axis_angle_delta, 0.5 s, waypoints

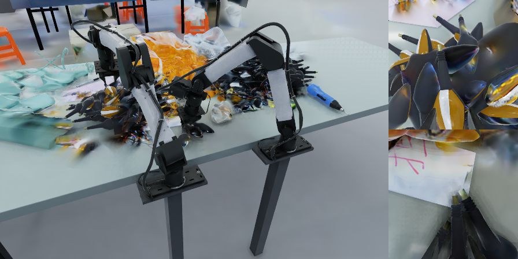R 269 77 30, 35 8 -93, 15 -99 -2, 30. L 518 333 165, 39 -1 -92, -5 -100 -1, 34. Camera -594 414 678, 74 -32 -59, -39 -92 1

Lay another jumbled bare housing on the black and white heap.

right position: -0.6 -0.9 -1.1; rotation: -0.76 0.64 -0.01 2.6; gripper: 0.0
left position: -2.4 0.0 5.9; rotation: 0.22 -0.98 -0.03 4.4; gripper: 3.4
